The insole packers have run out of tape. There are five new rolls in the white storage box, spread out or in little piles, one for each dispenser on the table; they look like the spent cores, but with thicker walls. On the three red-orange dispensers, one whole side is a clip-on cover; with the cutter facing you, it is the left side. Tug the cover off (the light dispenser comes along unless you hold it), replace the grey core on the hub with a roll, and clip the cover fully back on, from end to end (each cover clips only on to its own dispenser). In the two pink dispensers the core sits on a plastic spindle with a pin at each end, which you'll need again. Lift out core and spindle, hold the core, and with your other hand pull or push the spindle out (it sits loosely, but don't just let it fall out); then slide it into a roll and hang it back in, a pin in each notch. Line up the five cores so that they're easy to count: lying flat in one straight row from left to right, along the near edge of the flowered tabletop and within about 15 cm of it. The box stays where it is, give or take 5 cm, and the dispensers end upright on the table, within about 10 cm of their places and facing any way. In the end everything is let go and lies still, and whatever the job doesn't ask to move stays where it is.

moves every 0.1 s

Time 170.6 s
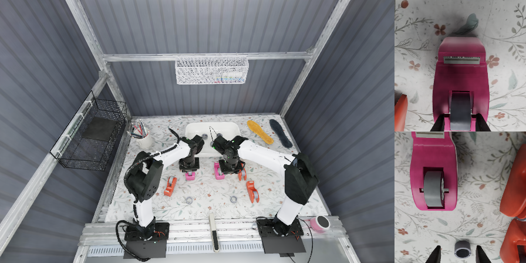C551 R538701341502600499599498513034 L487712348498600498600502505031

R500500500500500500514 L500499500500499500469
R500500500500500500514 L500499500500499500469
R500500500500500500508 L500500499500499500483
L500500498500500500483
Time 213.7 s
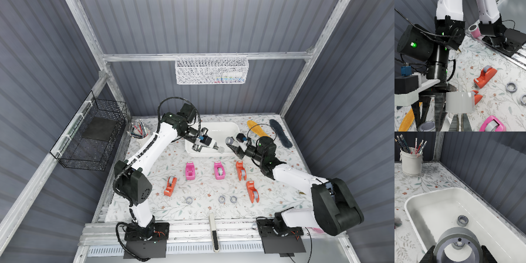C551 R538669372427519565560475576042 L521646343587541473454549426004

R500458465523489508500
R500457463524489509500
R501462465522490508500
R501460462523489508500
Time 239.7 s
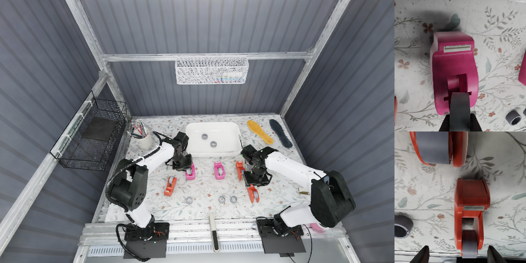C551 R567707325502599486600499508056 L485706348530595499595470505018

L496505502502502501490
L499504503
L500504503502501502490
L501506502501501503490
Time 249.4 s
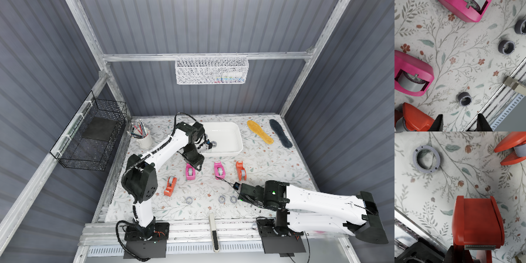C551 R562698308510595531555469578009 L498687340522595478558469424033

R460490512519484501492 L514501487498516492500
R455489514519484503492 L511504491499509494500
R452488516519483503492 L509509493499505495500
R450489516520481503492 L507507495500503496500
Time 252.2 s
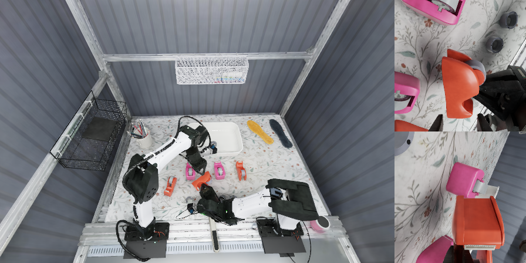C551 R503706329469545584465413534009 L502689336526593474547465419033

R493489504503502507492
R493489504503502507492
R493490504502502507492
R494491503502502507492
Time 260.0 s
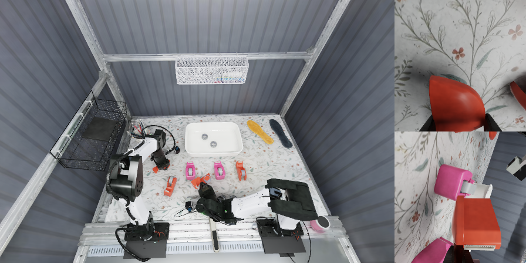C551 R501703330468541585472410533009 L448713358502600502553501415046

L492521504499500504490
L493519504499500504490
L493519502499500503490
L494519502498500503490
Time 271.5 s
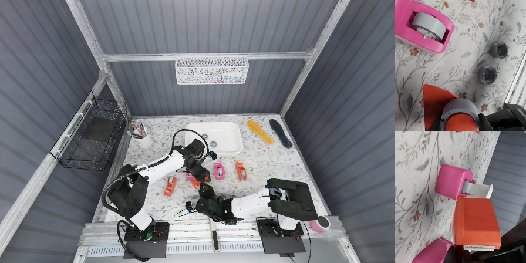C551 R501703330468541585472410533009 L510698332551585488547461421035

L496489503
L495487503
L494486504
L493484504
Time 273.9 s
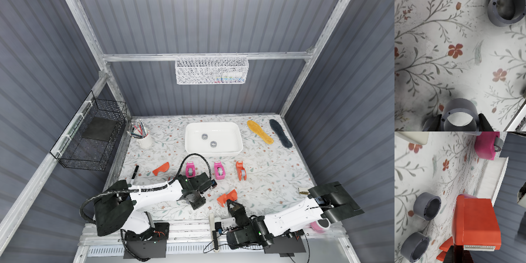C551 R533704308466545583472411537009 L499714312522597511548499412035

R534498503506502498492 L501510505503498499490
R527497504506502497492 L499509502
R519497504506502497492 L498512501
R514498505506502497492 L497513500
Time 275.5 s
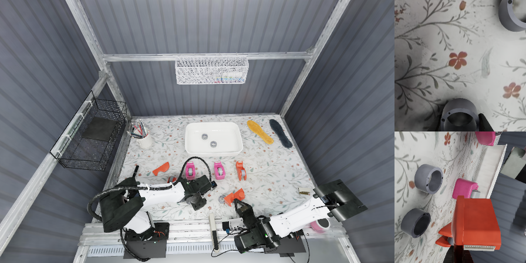C551 R541703309468541585471410532009 L500721313523596513549500413035

L496504499
L497503499
hold
hold
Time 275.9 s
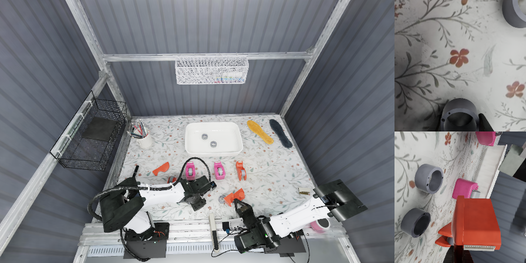C551 R541703309468541585471410532009 L500721312523596513549500413035

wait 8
L499500500500500501514
L498501500500500501511
L499500500500500501510
L501499500
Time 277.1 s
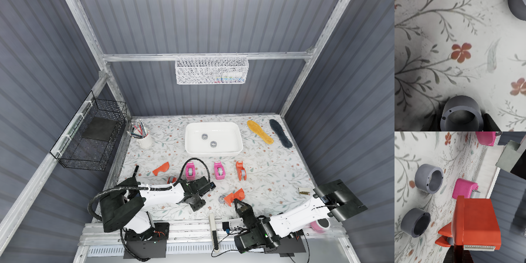C551 R541703309468541585471410532009 L498722312522597513549501413045

L503497501
L504497501
L503487501
L503476502
L504467503
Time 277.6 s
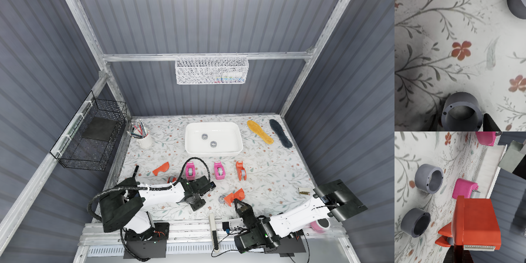C551 R541703309468541585471410532009 L498720312520597513549501413045

L504461504501499497500
L503454518502495496500
L501449532503491497500
L502454541503490496500
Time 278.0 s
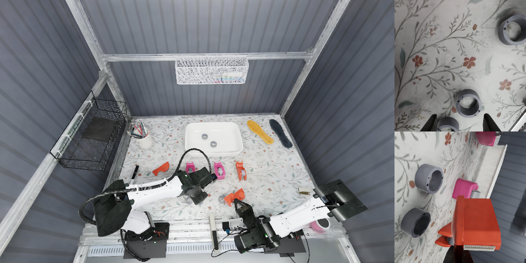C551 R541703309468541585471410532009 L501706319524596516554501416045

L501463543504491497500
L499475539503493499500
L498487526501496500500
L500488529502497499500
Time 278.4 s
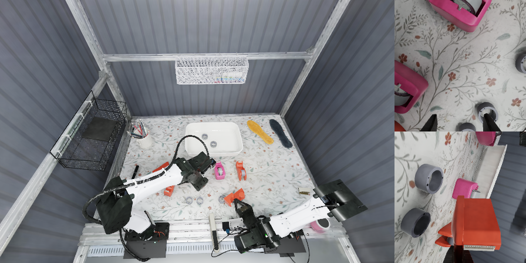C551 R541703309468541585471410532009 L501699330524595521562502422045

L502488534503496498500
L505485544503495497500
L506487535503497497500
L506488535503497497500
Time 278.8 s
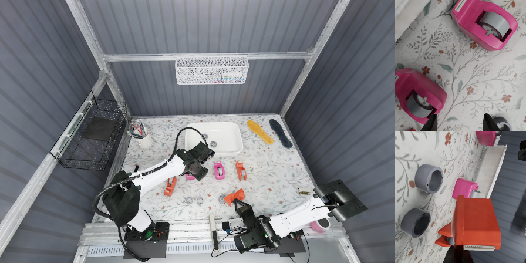C551 R541703309468541585471410532009 L502697341523594525567503426045

L506489537504497496500
L506488546504495496500
L505489536504497496500
L507489536504497495500
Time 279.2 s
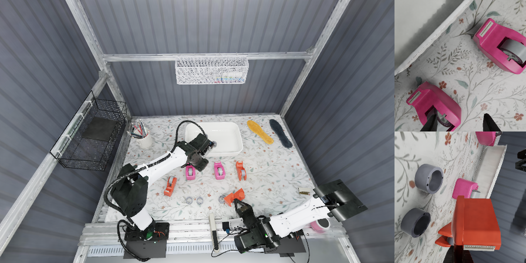C551 R541703309468541585471410532009 L502695352522594528572504431045

L508490539504497495500
L509490548505495495500
L507491538504497495500
L507492537504497495500
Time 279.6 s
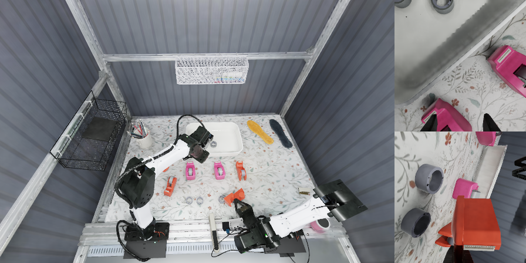C551 R541703309468541585471410532009 L503695364522593531576504435045

L508492541505497495500
L509492550505495495500
L507494538504497495500
L506495538504497495500
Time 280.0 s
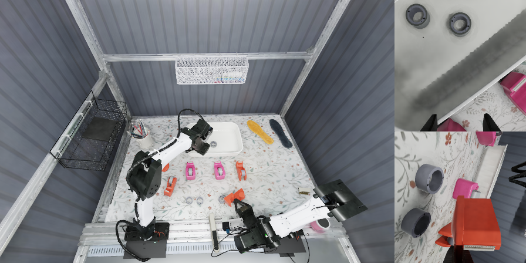C551 R541703309468541585471410532009 L505695375522591535579504439045

L506495540504496495500
L508494549505495495500
L505496538504496496500
L504499536503496496500
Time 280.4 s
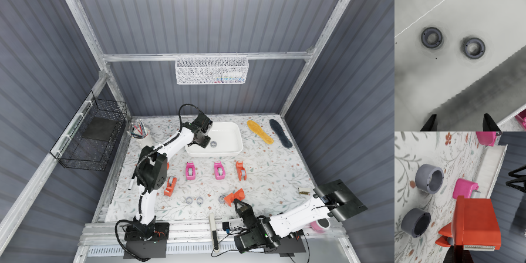C551 R541703309468541585471410532009 L506695387522590538582504443045

L504501539503495496500
L505501548504494495500
L502502537503495496500
L501507534502495497500
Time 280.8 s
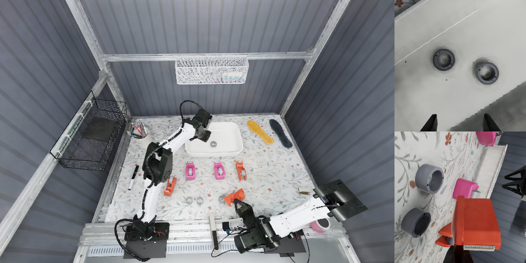C551 R541703309468541585471410532009 L508697399523588542585503447045

L502510535502495497500
L504512542504494496500
L501518539503494496500
L499519532503495497500
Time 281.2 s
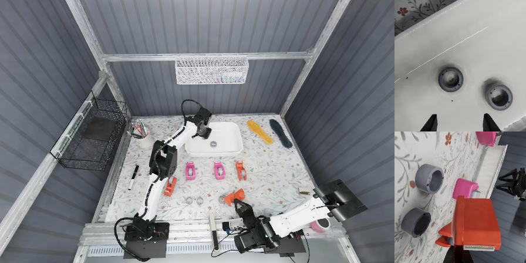C551 R541703309468541585471410532009 L509703408522588543587502451045

L501514528503496497500
L502509525504496496500
L502505524505497496500
L500501519505497497500
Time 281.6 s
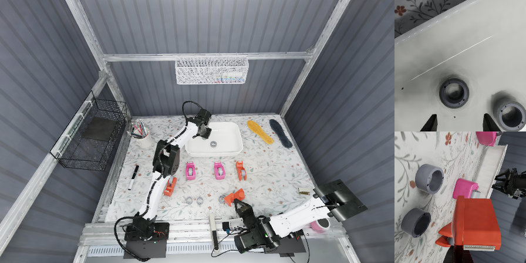C551 R541703309468541585471410532009 L510708413522587544589501454045

L500501517504498497500
L500501515504498497500
L500503514504499497500
L499505513504499498500
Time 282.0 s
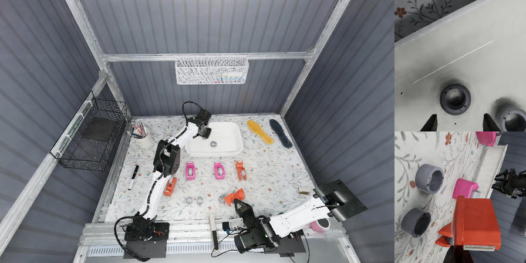C551 R541703309468541585471410532009 L510709414522587545589501454045

L499507512504499498500
L498510510503499498500
L497511508
L497508507
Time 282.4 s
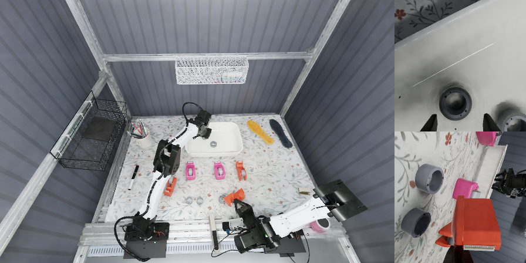C551 R541703309468541585471410532009 L510711415522586546589501454045

L497504508
L497503508
L497503508
L497504507
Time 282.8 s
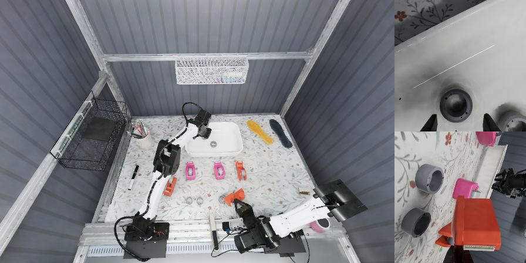C551 R541703309468541585471410532009 L510711416523585547589501455045

L497504506
L499504503
L501503501
L502501500
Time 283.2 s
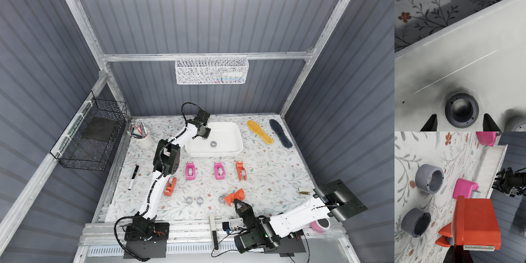C551 R541703309468541585471410532009 L509712417523585548590501456045

hold
hold
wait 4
L502504499500500500509
L504510498500500500509
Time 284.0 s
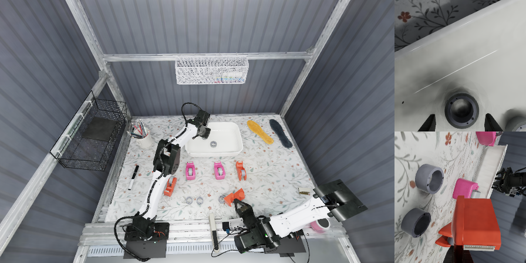C551 R541703309468541585471410532009 L509712417523585548590501456051

L503515499500500500506
L501519499
L501516499
L501513499
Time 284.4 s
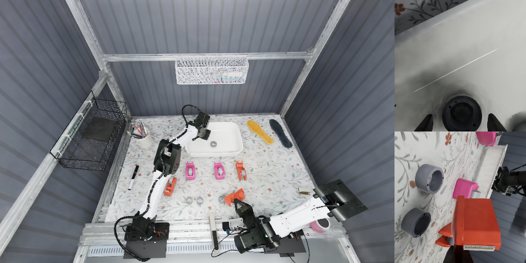C551 R541703309468541585471410532009 L509717417522585547590501456053

L501510500
L501510499
L501510499
L501511499
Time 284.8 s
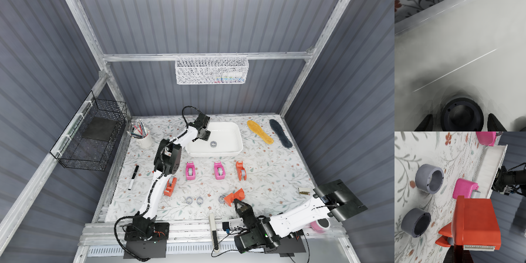C551 R541703309468541585471410532009 L509719417523585548590501456053

L501511499
L501509499
L500508498
L501505498
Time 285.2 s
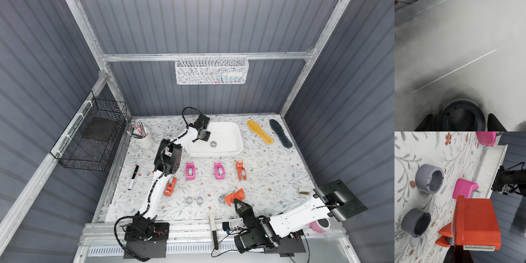C551 R541703309468541585471410532009 L509721418523585548590501456053

L501504498
L501503498
L500503498
L500503498
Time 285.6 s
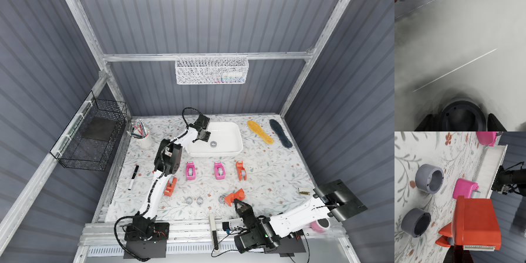C551 R541703309468541585471410532009 L509721417523585548590501456053

L501501499
L501499500
L501499500
L501499500500500500460
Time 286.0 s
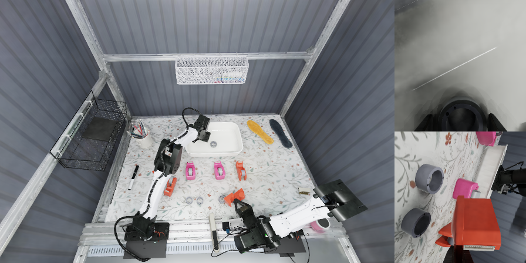C551 R541703309468541585471410532009 L509722417523585548590501456048

L501499500500500500460
L501500500500500500460
L501500499500500500460
L500500500500500500460
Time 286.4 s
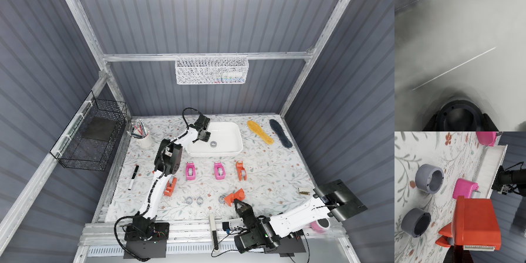C551 R541703309468541585471410532009 L510722417523585548590501456042

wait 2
R494487503499501500492 L500496500
R488474507498501500492 L500492500
R481462510497502500492 L500488500
R482468506 L500487500
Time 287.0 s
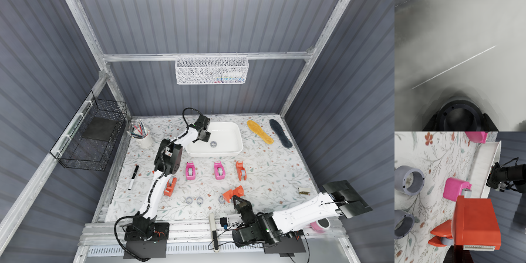C551 R538695312469542586476410535009 L510722417523585547590501456042

R476481509499498496492 L501483500
R471493513500497494492 L501479500501501500490
R461494518499497496492 L501475500
R463492511499496500492 L502476501
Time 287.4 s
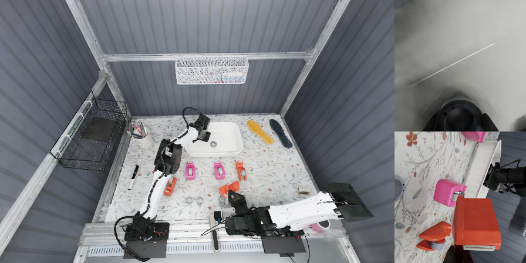C551 R533694317474544586470412537009 L509721416522586546590501456042

R456492510500495503492 L501467491499504499490
R453496511501495504492 L501457482497507498490
R448501516501496504492 L500447473496510497490
R458497512501497505492 L502447479499509496490
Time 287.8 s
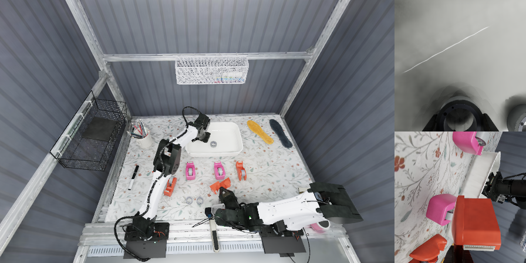C551 R523697322474545586468412536009 L509717411523589540588498452042

R457497511501496507492 L501448473499510496490
R457499511502496508492 L500456466496512496490
R453505514502497507492 L498462457493513497490
R453508516503497507492 L499461453493514497490
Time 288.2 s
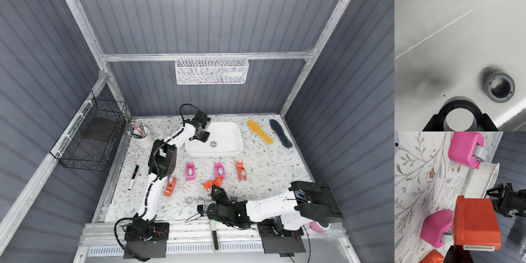C551 R515701326473543586468412534009 L508708402528590533584494445042

R452506516504497508492 L500460451494514497490
R452504516504497509492 L500460451494514496490
R462498511503497509492 L501462450494514496490
R472492506502497508492 L499465449493514496490
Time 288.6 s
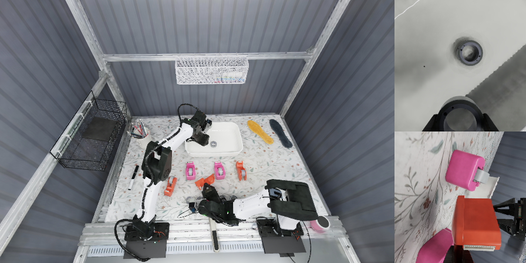C551 R506705330472541587469411532009 L508701389533592523577488437042

R481489502502497507492 L499467448493514496490
R485491501501498506492 L499468447493514496490
R486492501501498505492 L499468446493514496490
R488494501500498505492 L498469446493513496490
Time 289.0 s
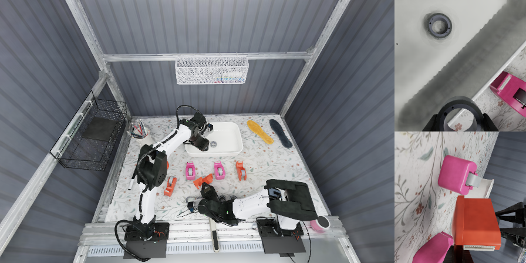C551 R503704330470539587472409531009 L508696376536592512569482430042

R489495501500498504492 L498471445493513496490
R494498501 L498473444493512495490
R497500500 L498474444492512495490
L498476444492512495490
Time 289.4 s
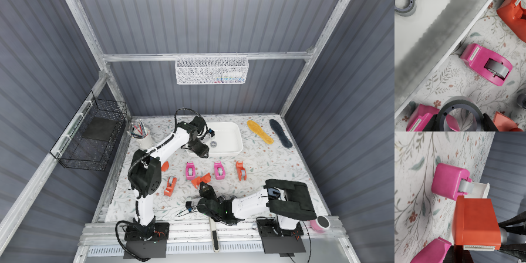C551 R501703330467538586474408530009 L507691361539592502562476425042

L499478444493512496490
L498481445493511496490
L499486449494510496490
L500489456495508496490
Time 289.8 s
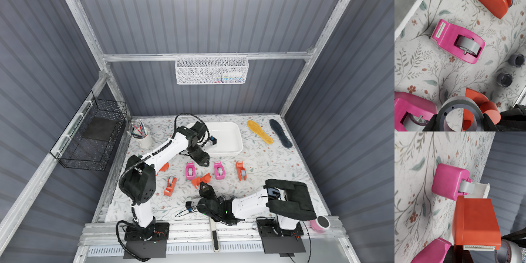C551 R501703330467538586474408530009 L507689347539592492555470422042

L500491463495507496490
L501491469496506496490
L500490474497505496490
L500492479498504496490
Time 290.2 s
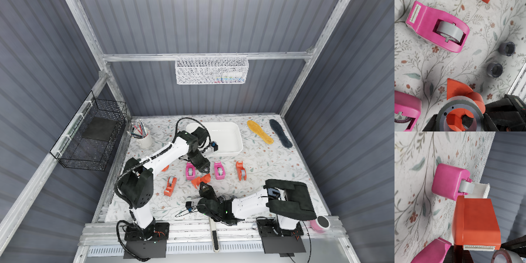C551 R501703330467538586474408530009 L508690339539591487551467421042

L501493484499503495490
L502494487500502495490
L503495490500502495490
L504495491501502496490
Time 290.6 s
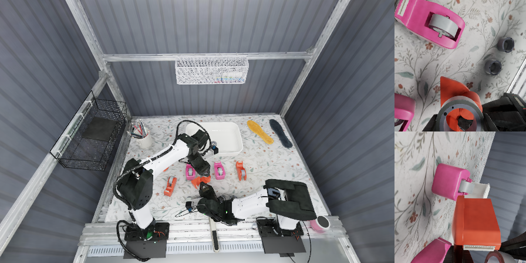C551 R501703330467538586474408530009 L508693337539591485550466420042

L504495492501501496490
L503494492500501496490
L501491493500500496490
L500489494500500496490
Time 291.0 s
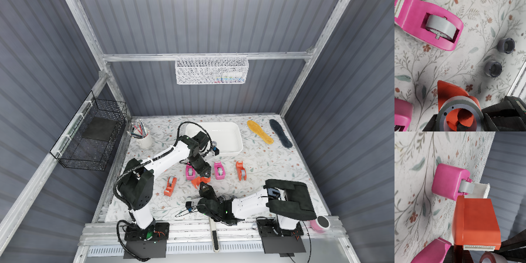C551 R501703330467538586474408530009 L509694337539591486549466420042

L500489494500500496490
L500488493500501496490
L500488493500501496490
L500489494500501497490
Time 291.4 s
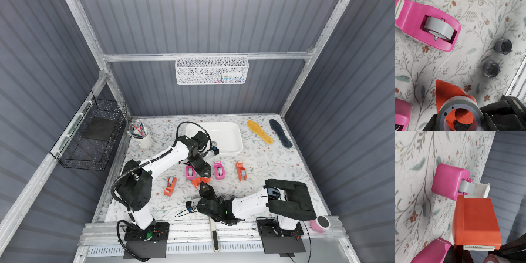C551 R501703330467538586474408530009 L509692336541590487548466419042

L499493495
L499499496
L499501497
L499502499
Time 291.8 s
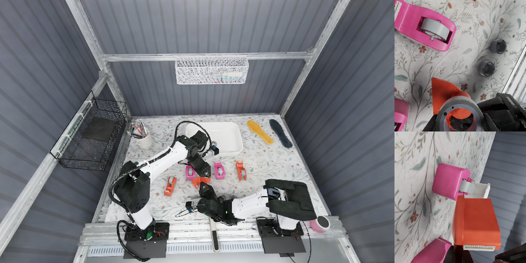C551 R501703330467538586473409530009 L509691335542589486548465419042

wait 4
L500503500
L500504500499500501490
L500506499
L501507499499500502490
L501508498
L501509499498499503490
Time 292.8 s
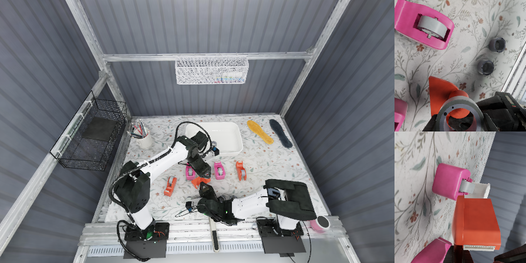C551 R501703330467538586474408530009 L509691334542590485547464419042

L500510500498499503490
L500511500
L500511500
L501511500
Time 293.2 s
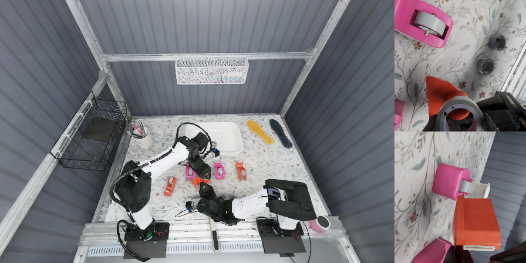C551 R501703330467538586474408530009 L509693333541590484547464420042

L502511502
L502510503
L502511503
L501511502501498501490
